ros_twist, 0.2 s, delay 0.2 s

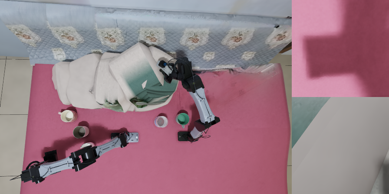R 415 37 309, 37 69 -63, 90 -44 4, 0. L -122 688 86, 8 8 -99, 97 22 10, 92. Camera 117 200 1220, 15 -9 -98, -1 -100 9

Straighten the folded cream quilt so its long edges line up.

right_twist: {linear: {x: 0.010, y: -0.011, z: 0.027}, angular: {x: -0.03, y: -0.08, z: -0.12}}
right_gripper: {position: 0.000}
left_twist: {linear: {x: 0.000, y: 0.000, z: 0.000}, angular: {x: 0.00, y: 0.00, z: 0.00}}
left_gripper: {position: 0.092}
